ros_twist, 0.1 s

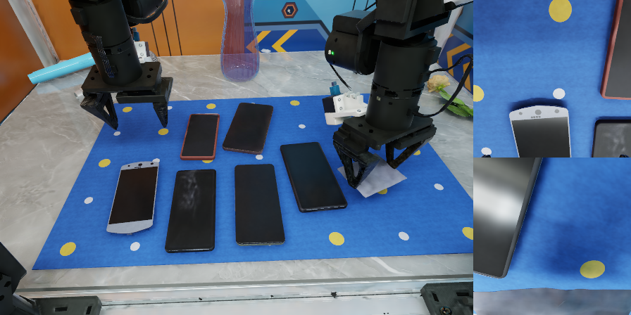R 188 -185 63, -14 -4 -99, 43 -90 -2, 78. L 285 186 105, 8 0 -100, 0 -100 0, 81. Camera -108 26 392, 72 0 -70, -3 -100 -3

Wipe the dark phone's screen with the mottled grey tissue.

right_twist: {linear: {x: -0.032, y: 0.081, z: 0.000}, angular: {x: 0.05, y: -0.01, z: -0.29}}
right_gripper: {position: 0.067}
left_twist: {linear: {x: 0.000, y: 0.000, z: 0.000}, angular: {x: 0.00, y: 0.00, z: 0.00}}
left_gripper: {position: 0.080}
